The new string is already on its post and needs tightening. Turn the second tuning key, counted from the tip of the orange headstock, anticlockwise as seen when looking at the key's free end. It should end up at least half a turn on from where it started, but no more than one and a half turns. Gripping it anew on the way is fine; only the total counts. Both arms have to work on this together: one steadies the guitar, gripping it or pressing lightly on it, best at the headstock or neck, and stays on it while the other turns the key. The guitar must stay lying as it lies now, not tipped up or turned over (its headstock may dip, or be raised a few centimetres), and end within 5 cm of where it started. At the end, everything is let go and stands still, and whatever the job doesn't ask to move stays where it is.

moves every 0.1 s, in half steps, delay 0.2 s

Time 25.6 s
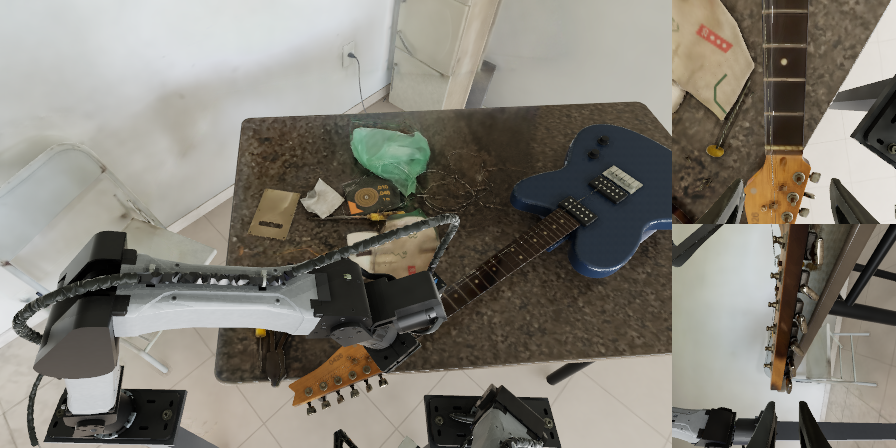C554 R498678270463510592523597498018 L521660303533592522556500417061

hold
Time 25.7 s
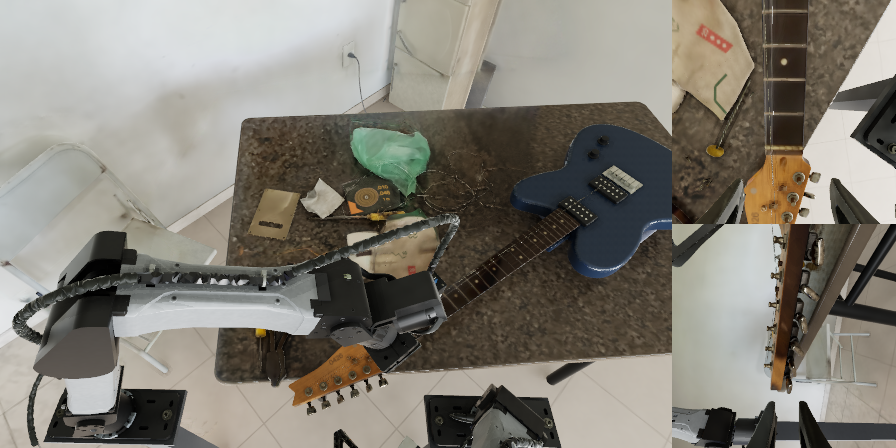C554 R498678270463510592523597498018 L521660303533592522556500417061

done
